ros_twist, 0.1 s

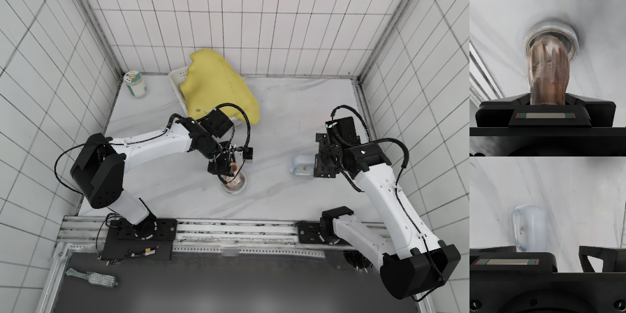R 213 -256 177, 52 7 -85, 85 -3 52, 85. L 185 22 123, -5 -48 -87, 100 -9 -1, 44. Camera -200 3 887, 49 1 -87, 2 -100 0

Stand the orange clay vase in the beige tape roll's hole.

right_twist: {linear: {x: 0.000, y: 0.000, z: 0.000}, angular: {x: 0.00, y: 0.00, z: 0.00}}
right_gripper: {position: 0.085}
left_twist: {linear: {x: 0.002, y: -0.012, z: 0.005}, angular: {x: 0.00, y: 0.00, z: 0.00}}
left_gripper: {position: 0.078}
